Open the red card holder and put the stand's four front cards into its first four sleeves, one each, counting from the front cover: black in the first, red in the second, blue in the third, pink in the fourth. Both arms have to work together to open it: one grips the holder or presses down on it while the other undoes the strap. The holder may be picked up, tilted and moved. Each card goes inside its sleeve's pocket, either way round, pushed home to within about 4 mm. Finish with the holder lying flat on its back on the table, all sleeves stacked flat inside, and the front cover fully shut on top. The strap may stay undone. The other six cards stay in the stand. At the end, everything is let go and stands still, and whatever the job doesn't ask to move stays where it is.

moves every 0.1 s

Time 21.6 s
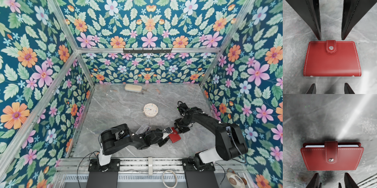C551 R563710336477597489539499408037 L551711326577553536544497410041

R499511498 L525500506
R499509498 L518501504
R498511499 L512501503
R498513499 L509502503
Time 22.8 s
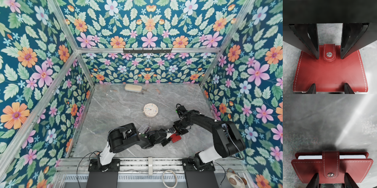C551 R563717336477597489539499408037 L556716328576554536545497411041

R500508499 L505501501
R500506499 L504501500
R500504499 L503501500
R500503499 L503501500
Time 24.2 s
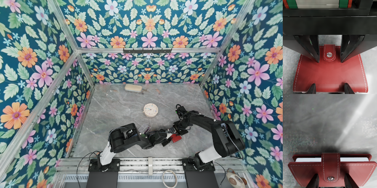C551 R563718336477597490539499408037 L557716328577552537545498411041

R500501498499499500463 L502501500
R500501498499499500463 L502501500
R500502499500500500480
R500502499500500500481
R500502499500500500481
R500502499
R500502499
R500502499
R500502499
R500502499
R500502499
R500502499
R500502499
R500502499
R500502499
R500502499
R500502499
R500502499
R501499499
R501496499
R502493499
R502490500
R503488502
R504486502
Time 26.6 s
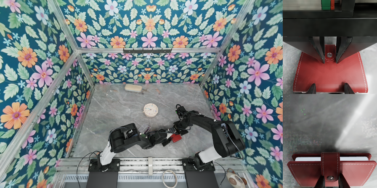C551 R563718336477597490539499408020 L557716328577552537545497411041

R504484502
R504482502
R503483502
R502484502 L498502500
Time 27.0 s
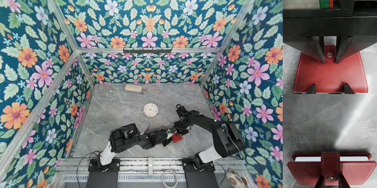C551 R564718335478597489540498408020 L558716328577551537545497411041

R500484503 L497502501
R500484504 L497502501
R500484504 L497502501
R500484504 L497502501
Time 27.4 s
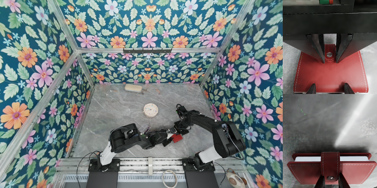C551 R564717335478597488540498408020 L558716328577552537545497411041

R500487504 L497502500
R500493504
R500499502 L500498500
R500501502 L500497501
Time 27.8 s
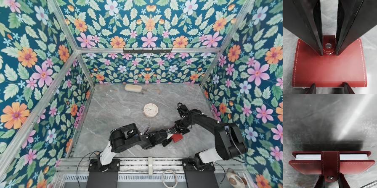C551 R564714335477597489540499408020 L558717328576553536545497411041

R499501502 L500497500
R499501502 L500497500
R499501502 L500497500
R499501502 L501497501
R499501502 L501496500
R499501502 L501496501
R499501502 L501496500
L502496501
L502496501
R501503501 L502496501
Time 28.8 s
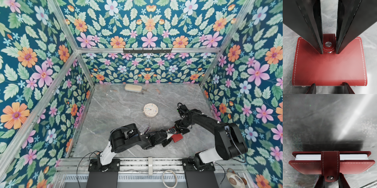C551 R564714336477597489540499408020 L557717327576553536545497411041

R501504501 L501497500
R501504501500500500508 L501497500
R501503500 L501497500
R501502499 L501498500
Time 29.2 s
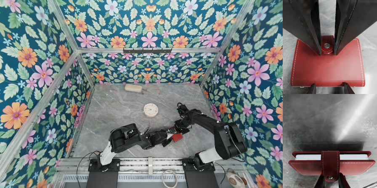C551 R564714336477597490540500408020 L557717328577553537545497411041

R501502499 L500498500
R501502499 L500498501
R502502498499500500514 L501498500
R501502498499500500514
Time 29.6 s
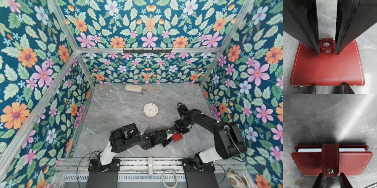C551 R564714336477597490540500408029 L557717328577553537545497411041

R501501498499500500509
R500501497
R500501497
R500501497
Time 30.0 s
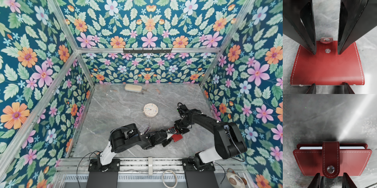C551 R564714337477597490540500408033 L557717328577553537545497411041

R499495497
R499489497
R498483498
R497477499
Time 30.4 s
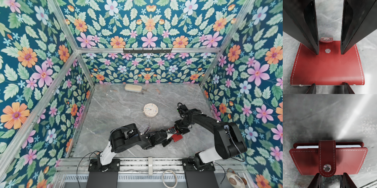C551 R564713336477597488540498408033 L557717328577553537545497411041

R495479501502500500484
R493484499502500500484
R492491496500500500473
R492493497500501500482
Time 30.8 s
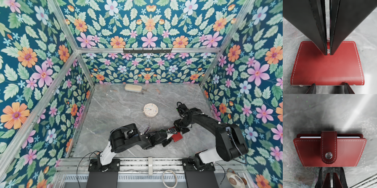C551 R562711335477597488541499409003 L558717328577553537545497411041

R494498499501502500495
R496502501
R498506502
R499510501
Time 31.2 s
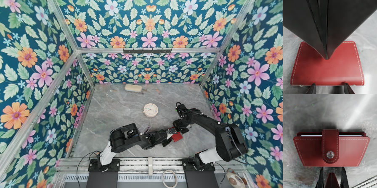C551 R561711335477597489541499409000 L558717328577553537545497411041

R500512500
R500513500
R502509502
R503506503
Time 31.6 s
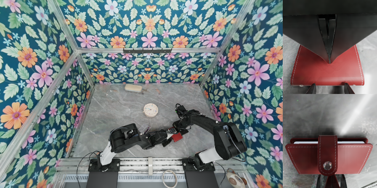C551 R562715335477597489541499409000 L558717328577553537545497411041

R509503507
R515502508
R520502509
R521502509
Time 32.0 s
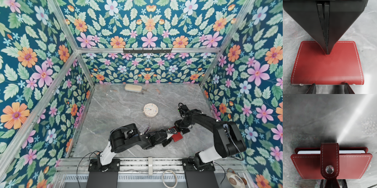C551 R566716337475596489538500408000 L558717328577553537545497411041

R521503510
R520504510
R519504511501497499500
R518504512502497499500
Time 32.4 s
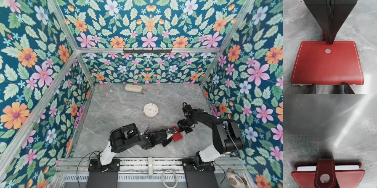C551 R572718338475596487538498408000 L558716328577552537545497411041

R514504512503498498500
R509503510503498498500
R502492507503498498500
R499482505502499498500
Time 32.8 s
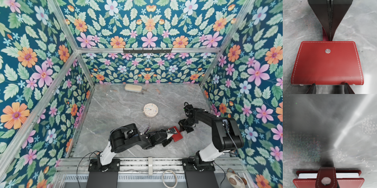C551 R574719340475596488539499408000 L558716328577552537545497411041

R496473503
R495466501
R497473499
R499482497
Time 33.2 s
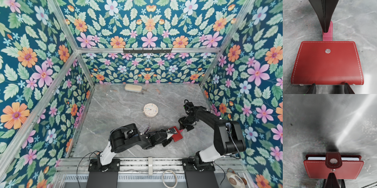C551 R572712341475596489541501409000 L558716328577553537545497411041

R502491497
R502493498
R501493501
R501493502
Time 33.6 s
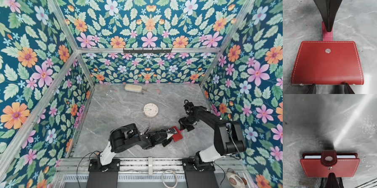C551 R572712340475596488540499408000 L558716328577553537545497411041

R501494503
R501495502
R501498501
hold
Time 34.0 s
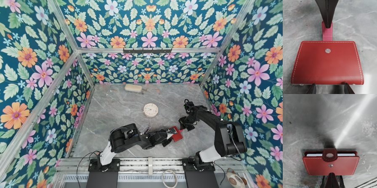C551 R572710340476597489539499408000 L558716328577553537545497411041

hold
hold
R501500500504493505500
R503499499508487509500
R505499497511481512500
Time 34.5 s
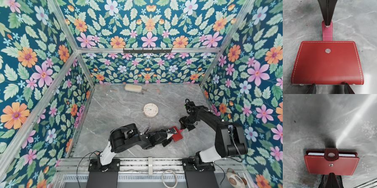C551 R573709340475596492544504410000 L558716328577553537545497411041

R505501494512478514500
R502503494512475515500
R500503494512473517500
R500502495513473517500
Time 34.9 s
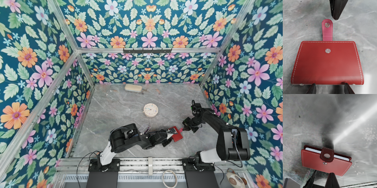C551 R576708338465594495559518422000 L558716328577553537545497411041

R499502495514473518500
R498502494514473518500 L499501498499500503500
R497501494515472518500 L499501496497500506500
R497502493514472519500 L499501495496500508506
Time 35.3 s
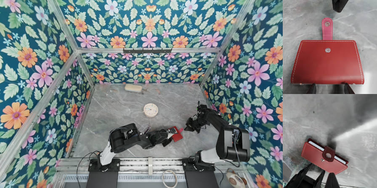C551 R578707338454589499572536441000 L558716328575555536545497411041

R497503491513472519500 L499501494496500509506
R496503490512473520500 L497505492495500510508
R495501491513473520500 L495509489494501511500
R494500493514474520500 L495511491495501509500
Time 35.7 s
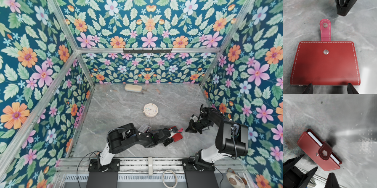C551 R580709335443582494578551463000 L559715327571561534545498411049

R494499496515474520500 L496511493497500507500
R494500497515476519500 L498511495498500504500
R494501497514478519500 L500510496498500503500
R493503496512479518500 L501509497
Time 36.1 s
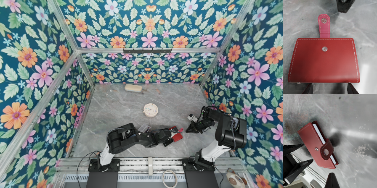C551 R581710333435575489576564488000 L559716327570564533545498411049

R492504496512480518500 L501509497
R492505496511481518500 L500511497
R492505495511482519500 L500512497499500503500
R492505495511483519500 L499513497499500503500
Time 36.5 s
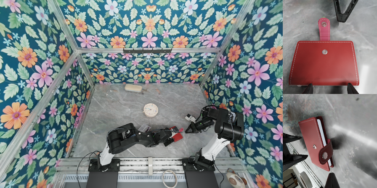C551 R582713333430569482569572509000 L559715327570563534545498411049

R491505495510483519500 L499513497498500503500
R489505494507488515500 L498514496498500503500
R488505494504494512500 L498514496498500503500
R488502493502498510500 L498514496498500503500
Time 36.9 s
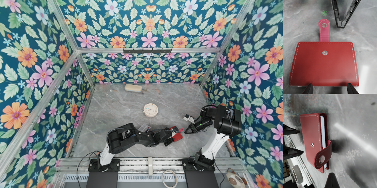C551 R582716332427565478561576524000 L560715327570563534545497411049

R489503494500501508500 L498514496499501503500
R488506492498501508500 L498513497499501503500
R487507491497502508500 L498509498
R487507491497502508500 L499504499
